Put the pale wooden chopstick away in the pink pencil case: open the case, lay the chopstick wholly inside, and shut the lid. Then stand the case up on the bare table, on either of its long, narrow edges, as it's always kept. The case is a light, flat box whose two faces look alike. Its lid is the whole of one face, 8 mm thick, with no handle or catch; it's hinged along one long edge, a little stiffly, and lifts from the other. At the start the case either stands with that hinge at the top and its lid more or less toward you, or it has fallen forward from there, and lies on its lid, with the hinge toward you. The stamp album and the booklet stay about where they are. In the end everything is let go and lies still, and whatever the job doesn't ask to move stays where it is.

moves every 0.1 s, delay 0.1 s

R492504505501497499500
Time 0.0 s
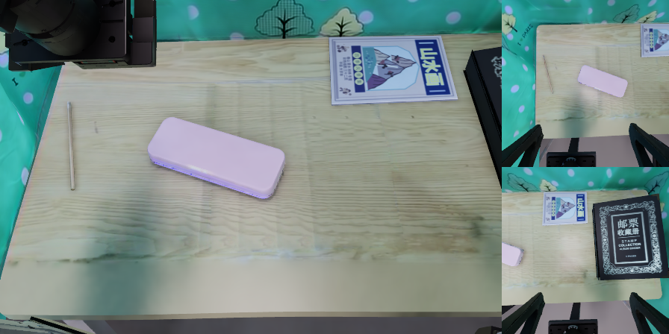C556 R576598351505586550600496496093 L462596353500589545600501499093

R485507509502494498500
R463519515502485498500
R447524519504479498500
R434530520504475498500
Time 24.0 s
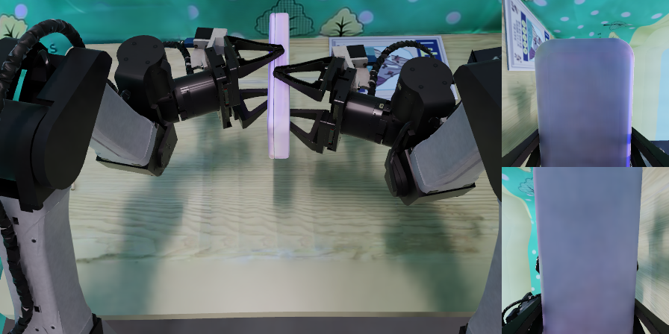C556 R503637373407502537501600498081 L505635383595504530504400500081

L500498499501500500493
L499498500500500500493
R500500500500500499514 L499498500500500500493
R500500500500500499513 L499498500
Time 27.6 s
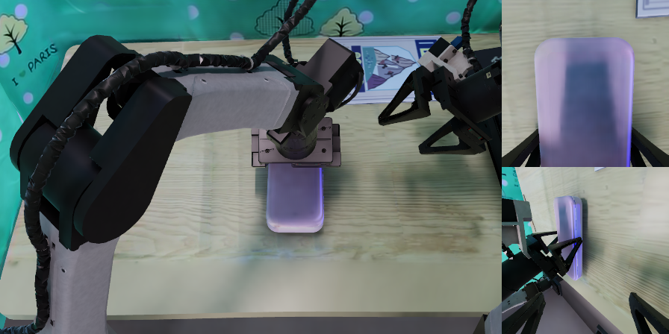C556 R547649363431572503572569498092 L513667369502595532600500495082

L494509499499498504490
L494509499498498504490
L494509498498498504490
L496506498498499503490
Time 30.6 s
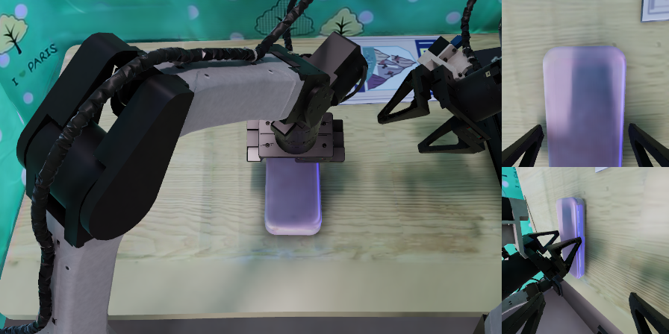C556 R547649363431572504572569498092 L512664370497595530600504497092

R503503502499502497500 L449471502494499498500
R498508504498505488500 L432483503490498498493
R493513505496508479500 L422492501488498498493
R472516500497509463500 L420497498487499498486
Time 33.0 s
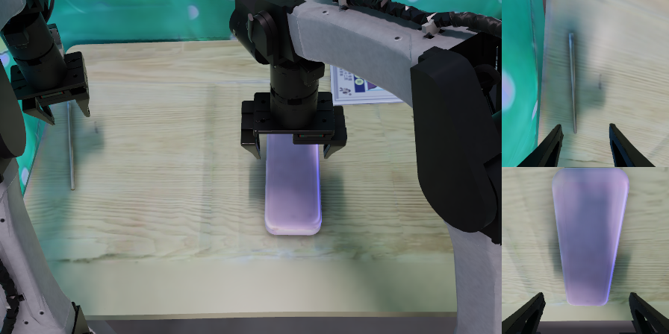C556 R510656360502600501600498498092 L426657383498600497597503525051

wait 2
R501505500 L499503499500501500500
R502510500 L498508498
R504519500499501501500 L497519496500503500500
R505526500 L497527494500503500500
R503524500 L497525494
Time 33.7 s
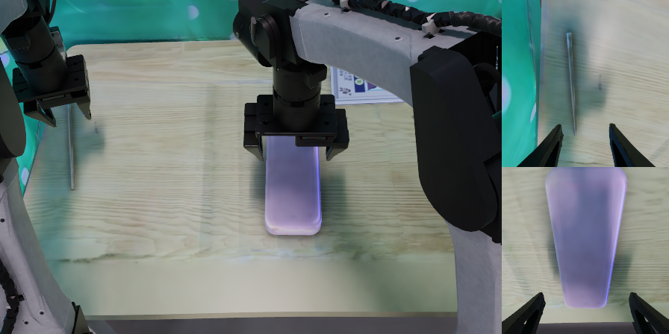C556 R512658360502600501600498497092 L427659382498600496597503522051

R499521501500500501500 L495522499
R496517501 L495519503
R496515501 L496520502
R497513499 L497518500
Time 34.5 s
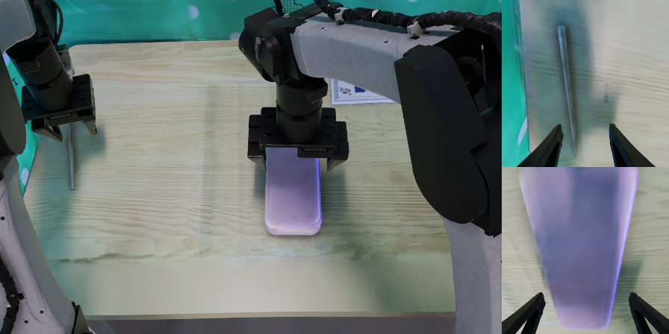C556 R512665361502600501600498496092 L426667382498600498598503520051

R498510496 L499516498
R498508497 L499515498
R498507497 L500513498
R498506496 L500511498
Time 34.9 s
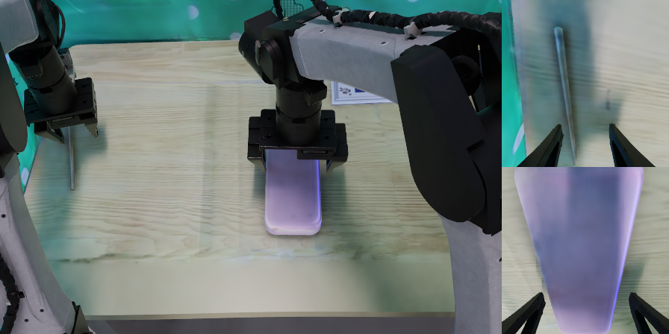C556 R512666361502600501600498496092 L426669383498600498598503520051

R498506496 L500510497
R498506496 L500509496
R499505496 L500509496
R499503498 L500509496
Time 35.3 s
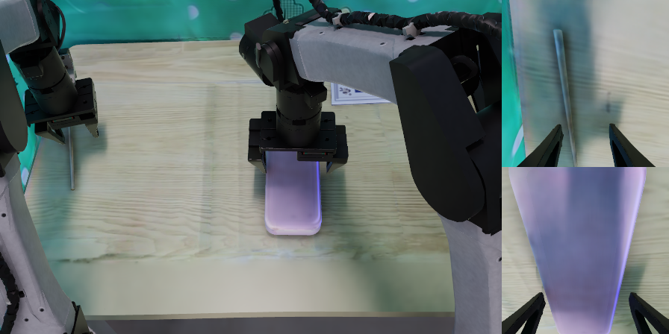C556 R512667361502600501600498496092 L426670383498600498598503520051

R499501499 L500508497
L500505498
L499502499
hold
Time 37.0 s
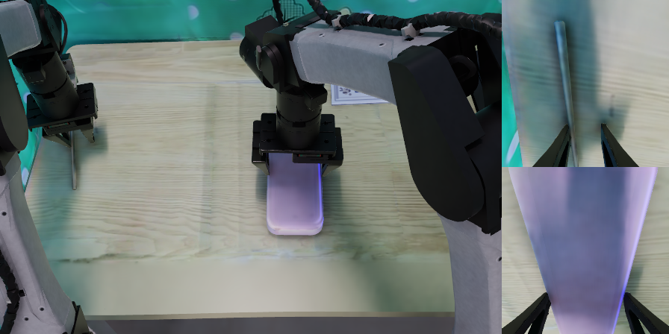C556 R512668361501600500600499496080 L426672382498600497598503520032

R500500500500500500495 L500503499499500500491
R500500500500500500506 L500502498499500500491
L500502498499500500491
L500502498499500499491
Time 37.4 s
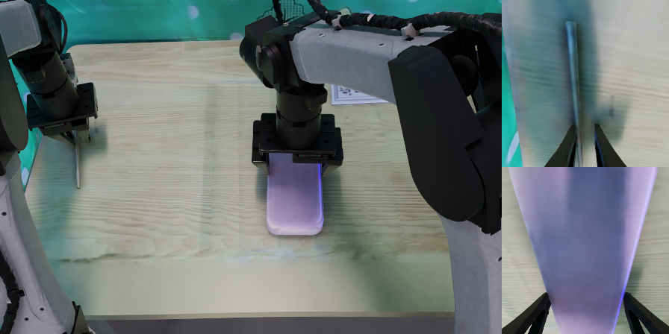C556 R512668361501600500600499496080 L426672382498600498598503520019

L500502498499500499492
L501502498499500499493
L501502498499500500495
L503502499499501499495
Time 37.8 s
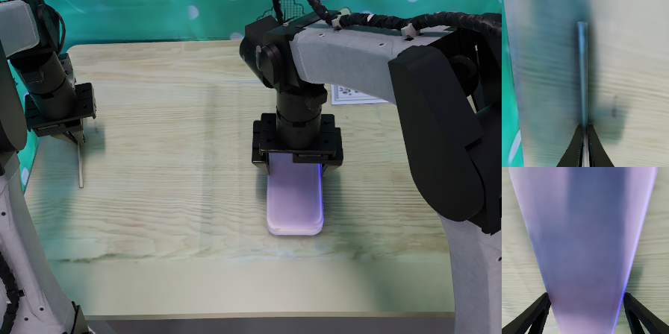C556 R512668361501600500600499496080 L425672382498600498598503521007

L502502499499501499495
L502502499499501500495
L503502499
L503502499
R496498501500499506500 L503498496498500499506
R491496502501498512500 L504493493497500499500
R489492503502497522500 L506483493497500498500
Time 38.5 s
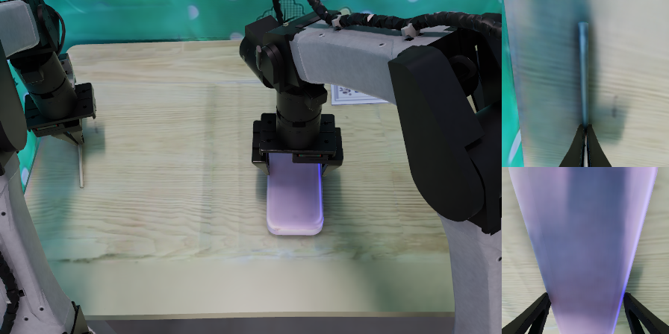C556 R512668361501600500600499496080 L425672382498600498598503521005

R486488503502496531500 L509472492496500498500
R487484502502495539500 L520464493498500495500
R488481502503495542500 L530457499502501493500
R490480501503495543500 L547459503506503490500
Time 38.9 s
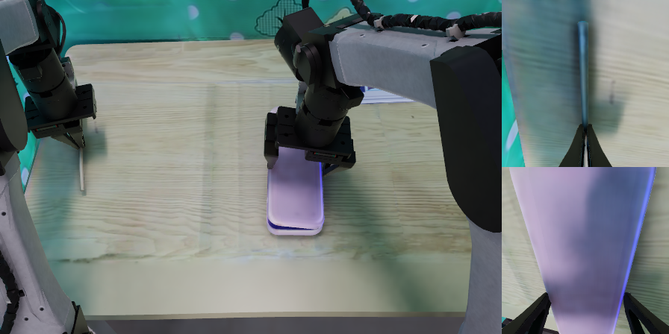C556 R513666361476597502597524496080 L428670379501600491598501521005

R491479501504495542500 L559459505510503488500
R493479501505494543500 L570463503511504485500
R495478500506494544500 L577470497510504483500
R499478499506494544500 L579475496509504482500
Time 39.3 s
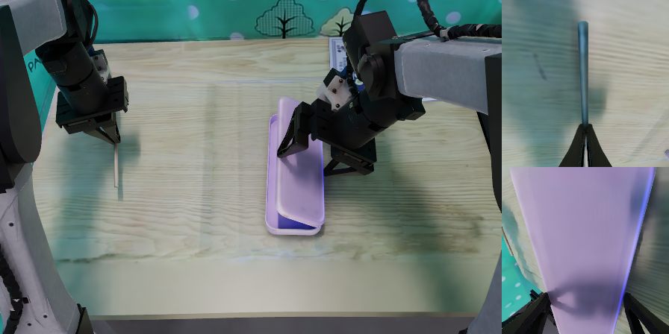C556 R514662361441581503581559495080 L446665377513599493598489515005

R501479499507495543500 L580476497509504481500
R503481499507495541500 L578474500510504481500
R505483499506496539500 L575473502510504481500
R505488499505497533500 L576472501510504481500
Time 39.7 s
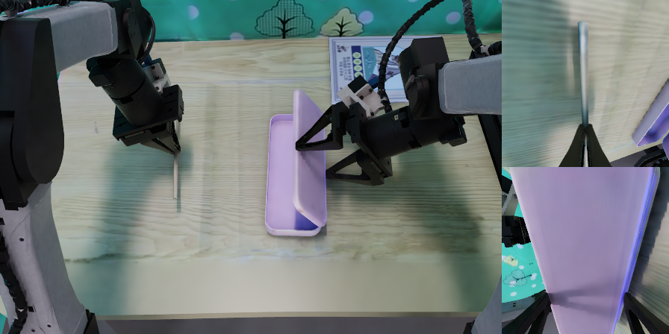C556 R517660360415553505553585495080 L470664372528596492596473508005

R506491499504499528500 L579472500510504480500
R504494499503499518500 L574473498509504482500
R502497499502500511500 L568473498509504483500
R500498499502500505500 L550474500508503487500
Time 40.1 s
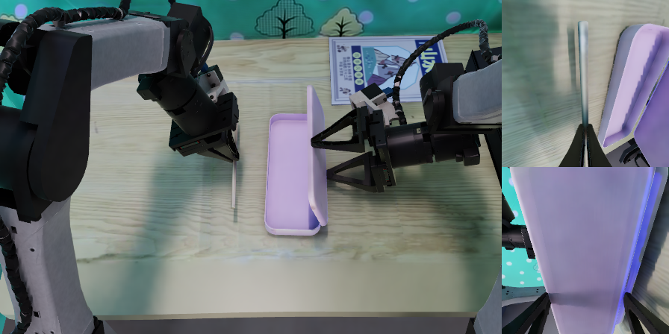C556 R519660360405531505531595496080 L492664367541591490591459501005

R500498499502500503500 L536476501508502490500
L522476505507501492500
L513476507507500494500
L508476508507500495500
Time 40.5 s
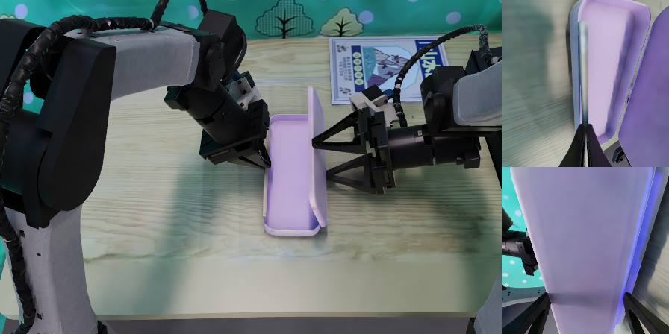C556 R519660360405529505529596496080 L502664364546588489588453497005

L507476508507500495500
L507476508507500495500
L507476507507500495500
R500499501 L506479507506500496500
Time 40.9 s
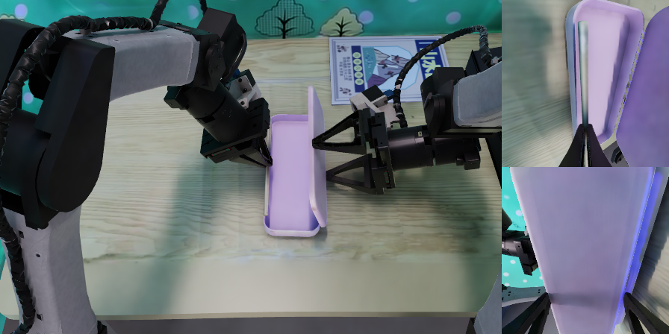C556 R519660360404529505529596496080 L502662365547587490588452497005

R500499501 L504485505505500497500
L503493503
L502498502
L501500502
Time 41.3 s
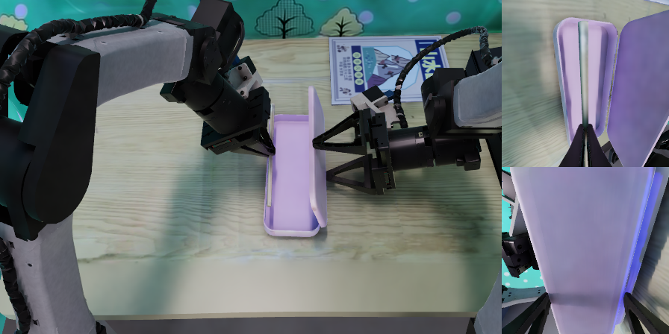C556 R519660360404528506528596496080 L503658366550586494586449495005

hold
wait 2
L501503499
L501506497
L503513494499501501500
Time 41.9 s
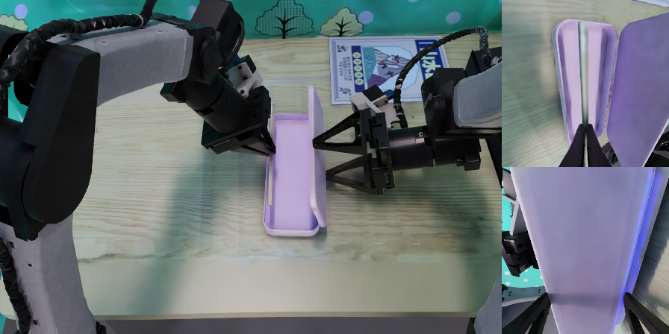C556 R519659360404528506528596497080 L503658366551586495586449495005

L506520489
L508524489
L509526491
L507524496
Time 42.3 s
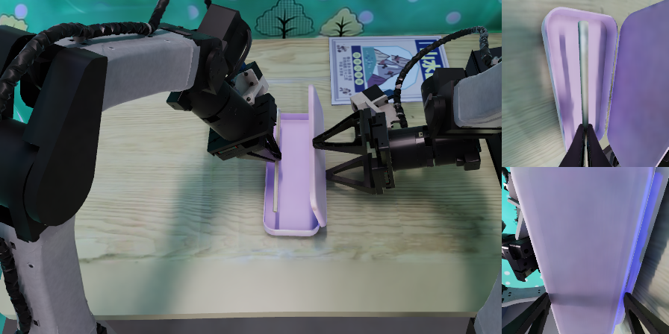C556 R519659360404528506527596497080 L506660365551586495585449493005

L505526497498499502500
L503526496497499502500
L502526495496500503500
L502525496497500503500
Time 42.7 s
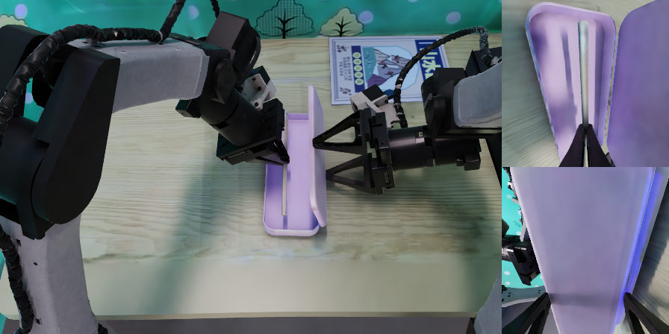C556 R519659360404528506527596497080 L508663365552585496585448493005

L502523495497500503500
L502521495497500503500
L501522495497500503500
L499522494497500503500
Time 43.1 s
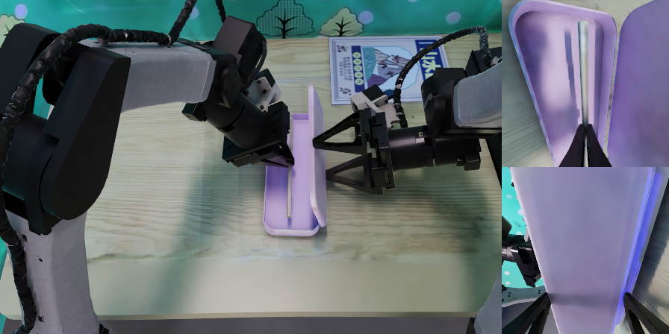C556 R519659360404528506527596497080 L510665365553585496585447492005

L497520494497500504500
L496518493496500504500
L496518493496500504500
L496518494496500504500
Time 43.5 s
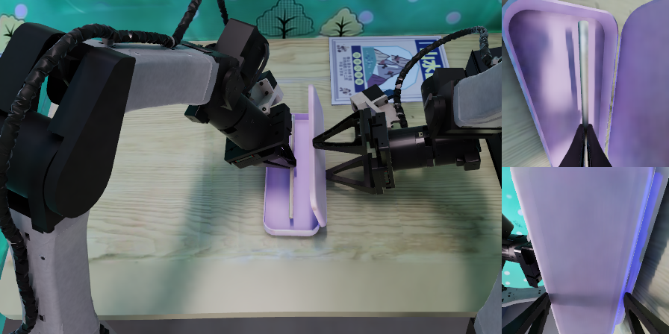C556 R519659360404528506527596497080 L511665365553585497584447492005

L496517494496500504500
L496515494497500503500
L497509496
L498504498
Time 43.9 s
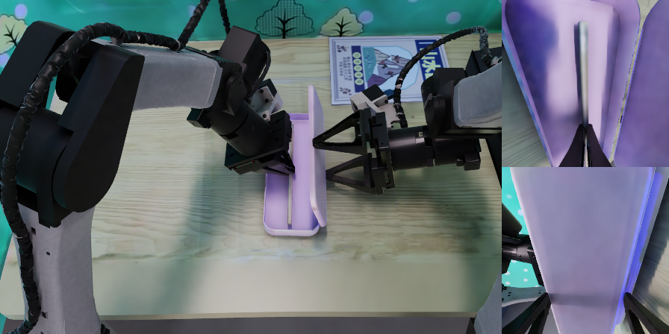C556 R519659360404528506527596497080 L510669364551586494586449494005

hold
hold
hold
hold
L500500500500500500514
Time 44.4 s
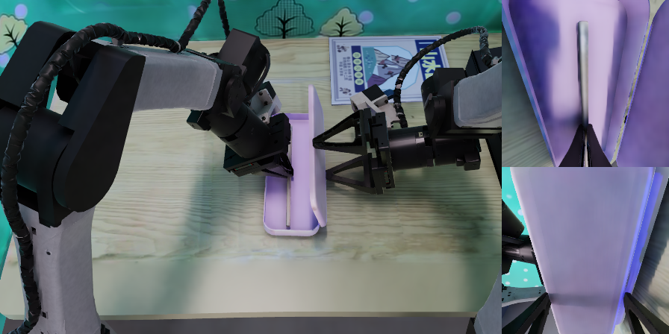C556 R519659360404528506527596497080 L510670364550586494586449494005

L500500499500500500512
L500500500500500500507
L497502499
L497501499
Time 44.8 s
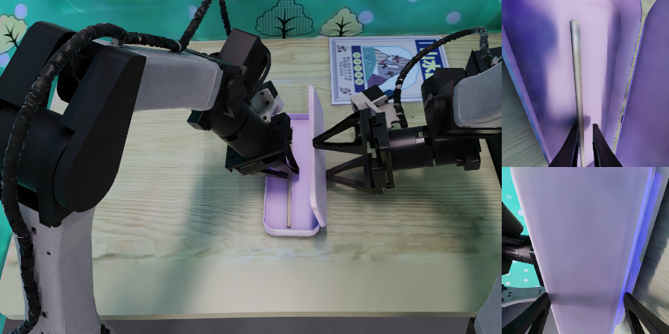C556 R519659360404528506527596497080 L511669364552585494585448493017

L497501499
L494498497498500502500
L491495494497501503500
R501501501500500499500 L485485492497502502500
R501502501499500498500 L480475491497502502500
R501506501498501492500 L473462495497502500500
R501510502496501486500 L473451501500503496500
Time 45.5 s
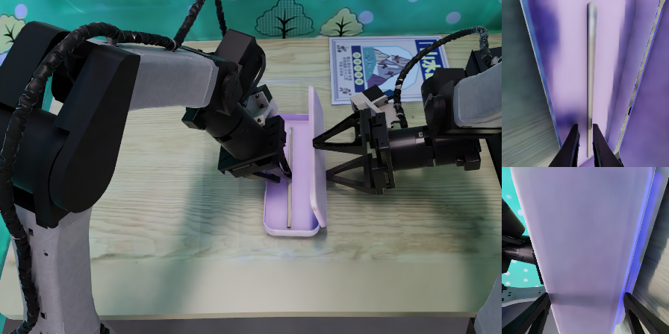C556 R519659360404528506528596497080 L507668362549587490587451495017

R501514501495502472500 L471447511502503491500
R502517501493504460500 L470447514502504487500
R501520499493504447500 L468450520502503482512
R503521498493505441500 L467451525502503479512
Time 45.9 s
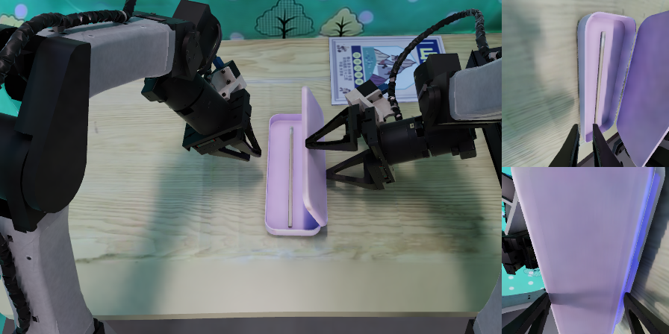C556 R518660360411546505546589496080 L495658367552585491585448496019

R506521497493506440500 L470457526502502480518
R510520496494507441500 L474466524501502483512
R514519496495507443500 L485477514500502487516
R515518495496507444500 L493481509500502489510
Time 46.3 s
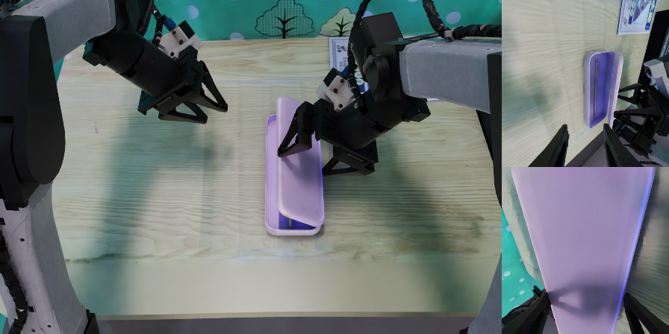C556 R514663361446584502584554497080 L482648377562578494578438497041

R513516496497507450500 L500484505501502491505
R510514496497506456500 L503485505502501493500
R506510497498505469500 L504487504502501493500
R502507498498505479500 L505487504502500494500
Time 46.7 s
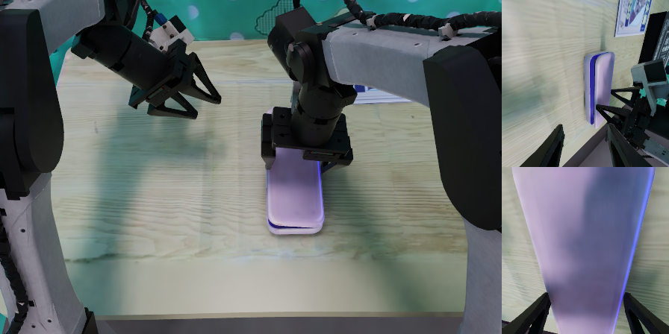C556 R512667362487599502599513500080 L480647378564576493576435496048

R505505496498505487500 L505487504502500494500
R505503495498505492500 L504487504502500494500
R506502495498505494500 L504487504502500494500
R506502494498505495500 L503489504502500495500
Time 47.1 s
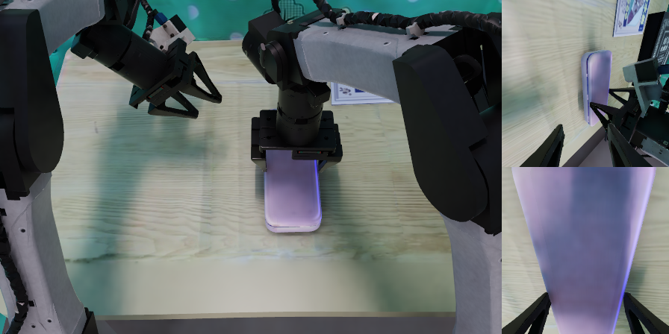C556 R511667362497600502600503500080 L480646379566575493575434496048

R505502495498505495500 L502492502501500496500
R505502494498505495500 L501496501
R504502495499504496500 L501498500
R503501496499503497500
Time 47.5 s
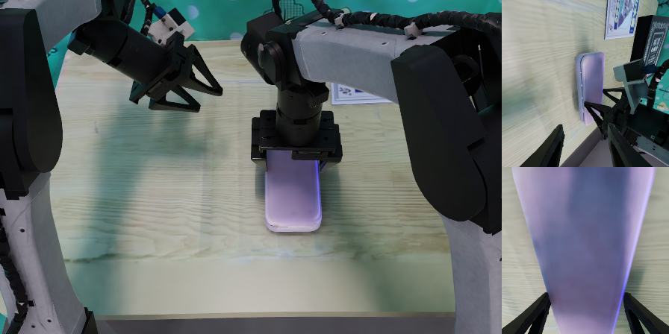C556 R511668362499600502600501498080 L481644379569573494572431496048

R502501497
R501501497
R501500498
hold
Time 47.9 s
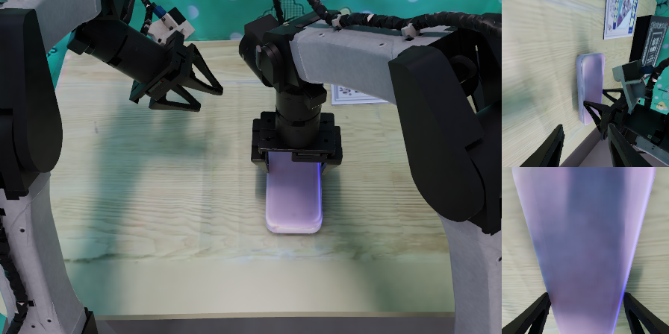C556 R512668362501600501600499495080 L481644379569572494572431496048

hold
R500500499499499500514
R500500499499499500513
R500500499500500501509
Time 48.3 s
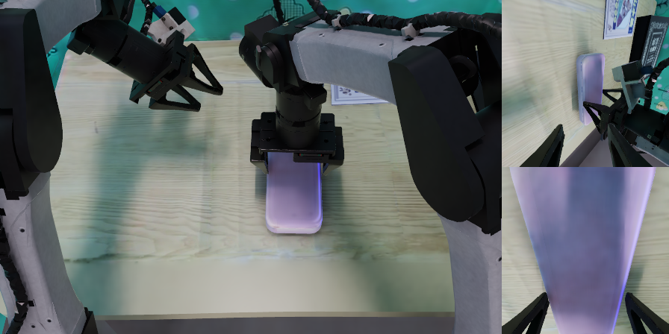C556 R512668361502600500600498495088 L481644379569572494572431495048

R498499502
R498499503
R498499502
R498502502
R498505503
R498507503
R499510501
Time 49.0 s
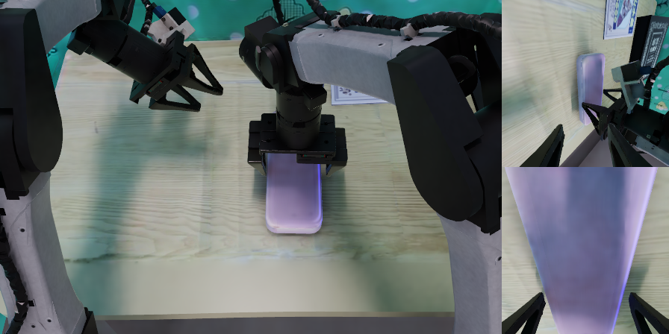C556 R512668361502600500600498495092 L481644379569572494572431496048

R501512499
R502512498
R501509499
R500507500
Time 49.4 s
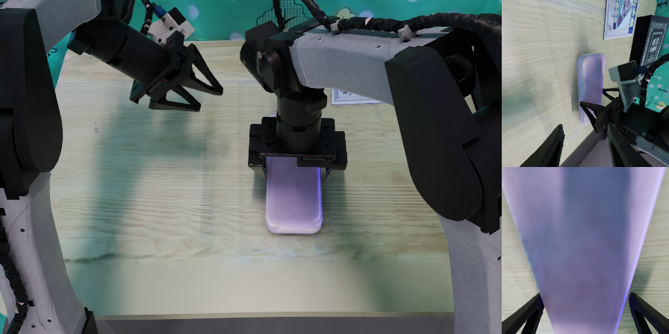C556 R512670361502600500600498495092 L481644379569572494572431496048

R500506500
R500505500
R500505499
R500505500
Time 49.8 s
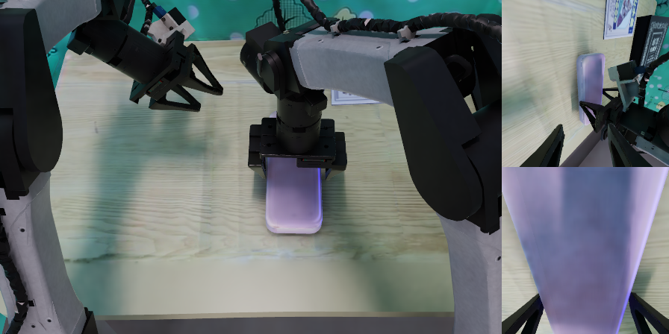C556 R512670361501600501600499495092 L481644379569572494572431496048

R501504499
R501503500
hold
hold
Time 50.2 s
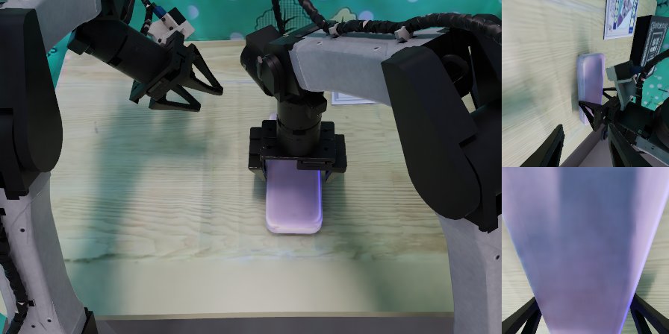C556 R512672360501600500600499495092 L481644379569572494572431496048

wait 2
R500500500500500500493
R500500500500500500493
R500500500500500500486
R501500500500500499486
